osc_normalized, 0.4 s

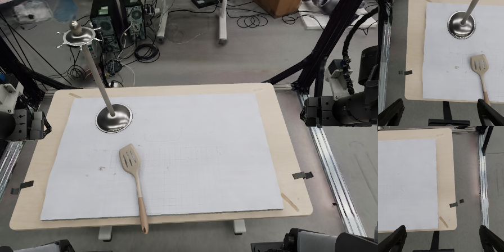R 277 -362 326, 49 -2 -87, -4 -100 0, 93. L 277 361 313, 45 2 -89, 4 -100 0, 93. Camera -63 -16 810, 56 -3 -83, -5 -100 0

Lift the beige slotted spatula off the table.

[-0.015, 0.239, -0.128, -0.001, -0.002, 0.040, 0.04, 0.000, 0.000, 0.000, 0.000, 0.000, 0.000, -1.00]
